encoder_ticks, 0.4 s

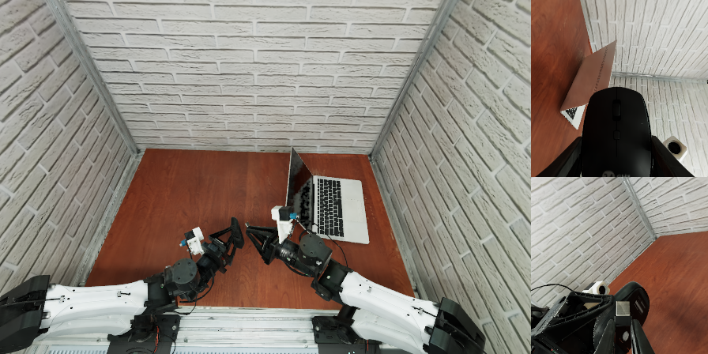R joints 52 54 24 29 -7 32, 199 -16 247, 51 86 -3, 71 -44 -54, 13. L joints -70 57 19 35 -37 -96, 199 38 217, 83 -56 -6, 9 3 100, 58. Camera -122 -45 882, 63 -1 -78, 1 -100 2
2643,2664,2315,2380,1965,2413,13,1249,2700,2267,2441,1632,957,58

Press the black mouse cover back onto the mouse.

2603,2641,2289,2340,1954,2403,6,1250,2697,2262,2438,1619,958,50
